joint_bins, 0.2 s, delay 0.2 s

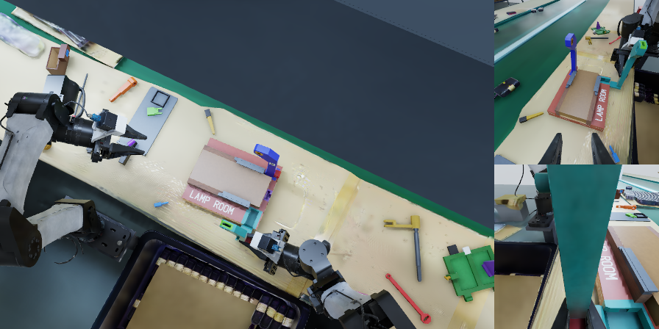R joints 57 112 31 63 -36 -11, 147 20 70, -6 97 -24, 100 7 1, 16. L joints 24 69 52 -80 67 96, 211 309 214, 34 -85 -40, -93 -37 0, 31. Camera 64 -26 1053, 24 12 -96, 45 -89 0

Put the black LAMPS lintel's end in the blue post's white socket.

128 128 128 128 128 128 0 128 128 128 128 128 128 84
